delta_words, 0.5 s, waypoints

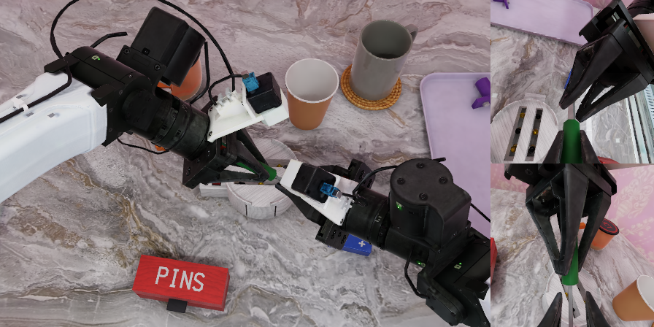R 44 569 259, -78 31 54, 44 -34 83, 23. L 1 554 269, 76 64 -15, 3 -26 -96, 16. Camera 723, -2 89 45, 100 2 0

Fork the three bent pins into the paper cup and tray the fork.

R right 42 down 29 away 1 tipnear 6 ccw 7 tipright 2 open 18 L left 1 up 2 away 1 tipaway 2 cw 2 tipleft 1 close 16
